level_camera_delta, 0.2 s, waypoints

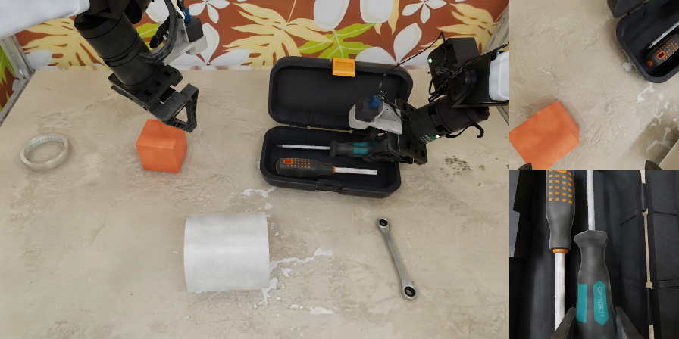R 217 485 468, -56 79 26, 10 -25 96, 32. L -130 391 454, 29 94 17, 72 -9 -68, 92. Camera 542, 1 76 65, 100 -1 0

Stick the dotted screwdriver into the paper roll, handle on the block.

R498439481501502500489 L503501501501502499501
